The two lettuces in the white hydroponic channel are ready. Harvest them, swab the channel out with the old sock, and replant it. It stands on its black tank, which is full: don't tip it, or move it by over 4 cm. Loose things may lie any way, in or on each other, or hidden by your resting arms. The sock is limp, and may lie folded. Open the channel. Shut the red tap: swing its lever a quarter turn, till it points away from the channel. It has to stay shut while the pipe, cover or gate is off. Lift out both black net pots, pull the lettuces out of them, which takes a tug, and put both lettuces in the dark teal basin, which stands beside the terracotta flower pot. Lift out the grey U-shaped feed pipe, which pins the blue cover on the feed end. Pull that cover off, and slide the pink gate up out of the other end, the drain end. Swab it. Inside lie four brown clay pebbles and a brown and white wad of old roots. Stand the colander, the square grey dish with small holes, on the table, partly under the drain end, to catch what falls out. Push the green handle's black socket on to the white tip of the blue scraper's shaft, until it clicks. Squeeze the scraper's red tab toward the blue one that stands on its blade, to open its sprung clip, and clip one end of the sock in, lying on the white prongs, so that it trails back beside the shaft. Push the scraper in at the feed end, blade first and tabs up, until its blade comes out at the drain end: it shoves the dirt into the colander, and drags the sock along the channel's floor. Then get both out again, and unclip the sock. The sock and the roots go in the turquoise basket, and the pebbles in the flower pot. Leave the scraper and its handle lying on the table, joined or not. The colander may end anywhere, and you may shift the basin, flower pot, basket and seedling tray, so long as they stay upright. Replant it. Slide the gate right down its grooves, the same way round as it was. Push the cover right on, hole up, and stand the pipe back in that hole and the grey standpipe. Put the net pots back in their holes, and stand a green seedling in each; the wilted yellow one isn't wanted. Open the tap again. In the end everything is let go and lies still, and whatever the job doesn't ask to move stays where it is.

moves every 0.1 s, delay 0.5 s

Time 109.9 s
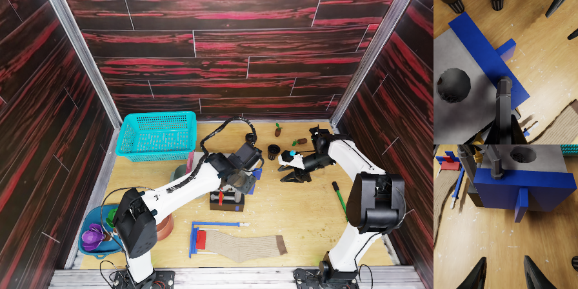C551 R551686364426567499500501600040 L516679354533586539576500435012

L494479495515498489490
L492479496512497493490
L491480497508497497490
L492480497505497499490
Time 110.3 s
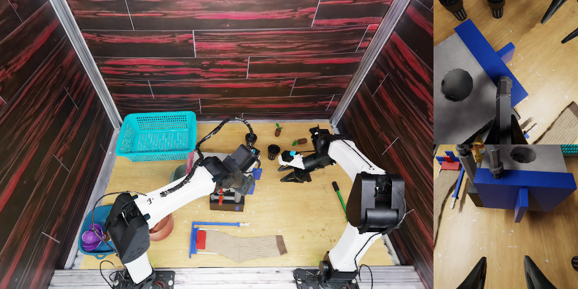C551 R551686364426567499500501600040 L516677354539581543575499434012

L491480497505497499490
L492480497505497499490
L492480497505497499490
L491480497505497499490
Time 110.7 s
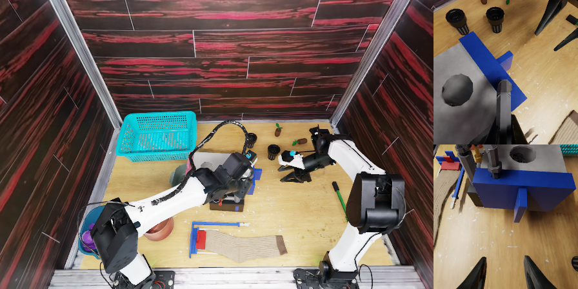C551 R551686364426567499500501600040 L517677354546574550575498434012

L492480497504497499490
L495490497499498504490
L498500498494498508490
L499496499495498507490
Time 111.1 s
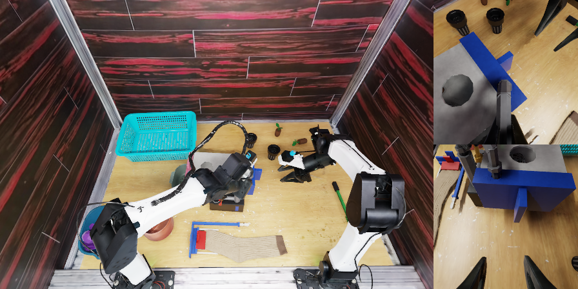C551 R551686364426567499500501600040 L517677354546573550575498434012

L500494500497498505490
L500494499499499503490
L500492499
L500494499
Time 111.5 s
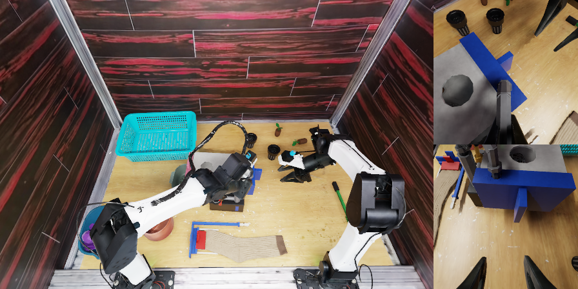C551 R551686364426567499500501600040 L517677354545574549575498434012

L501495498
L501496498
L501496498
L501496499
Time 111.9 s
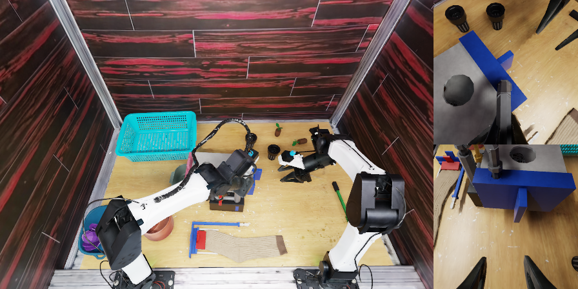C551 R551686364426567499500501600040 L517676354542577548575499434012

L500497499
L499498500
hold
hold
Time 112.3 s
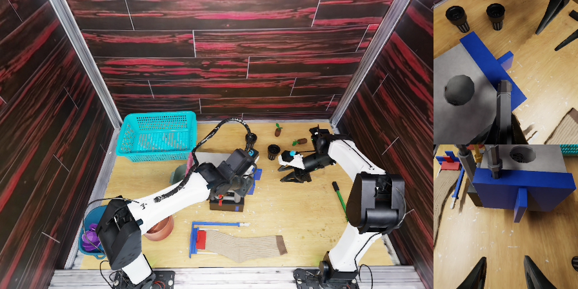C551 R551686364426567499500501600040 L517676354542577547575499434012

hold
hold
L501496501504500497490
L503492503508500495490
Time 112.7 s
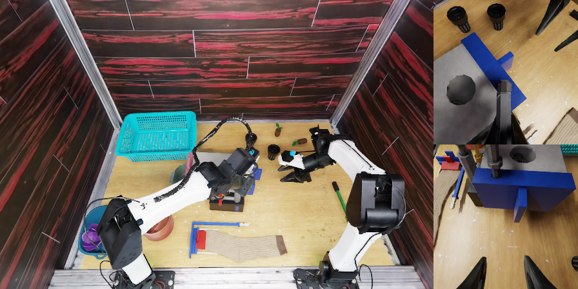C551 R551686364426567499500501600040 L517675354541578548576500435012

L502490502511500492490
L501486501513500489490
L500483500514500488490
L500481499514500488490
L498487498511501490490
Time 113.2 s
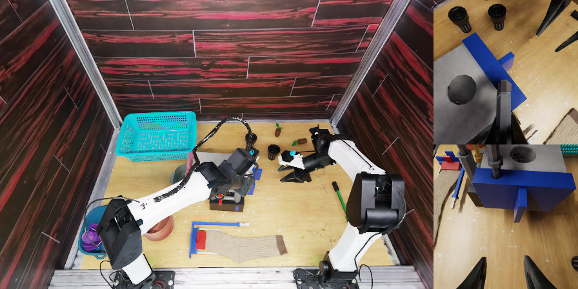C551 R551686364426567499500501600040 L517675354541577549576501435012

L496493496509501493490
L497494497506502495490
L498495497505501497490
L498496498503502498490
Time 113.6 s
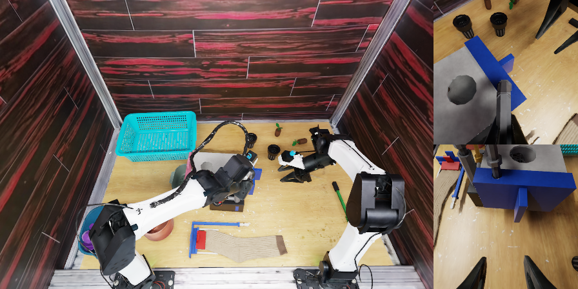C551 R551686364426567499500501600040 L516675353545570556577502436012

L498496498503502498490
L498496498503502498490
L499496498503502498490
L499496498
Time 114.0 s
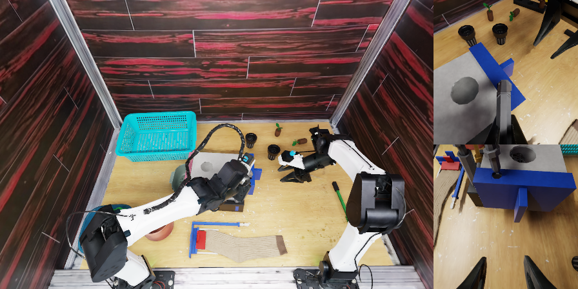C551 R551686364426567499500501600040 L516674353548564559577501436012

L499497498
L499498499
hold
hold
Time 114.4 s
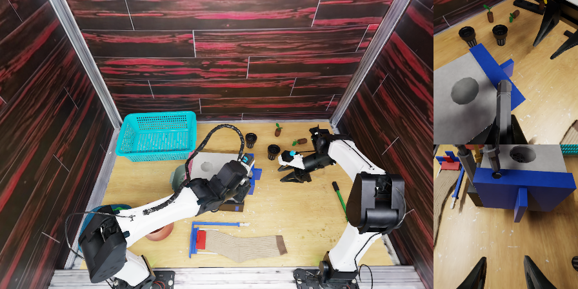C551 R551686364426567499500501600040 L516674353549563560577501436012

L501502499
L501502499
L500502499
hold
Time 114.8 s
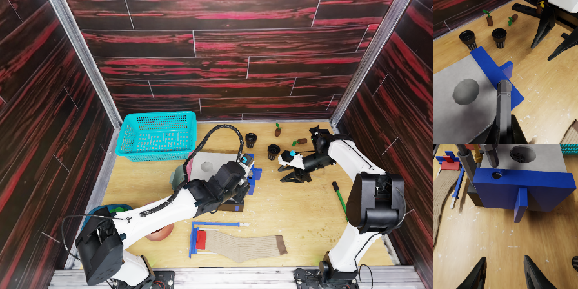C551 R551686364426567499500501600040 L515672352550561561576502435012

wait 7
L504503498500506501490
L507504496501512501490
L509504492501521501490
L510504489500529501490
L509502486500533501490
L508501484500536501490
L506501483501536501490
L506502481501539502490
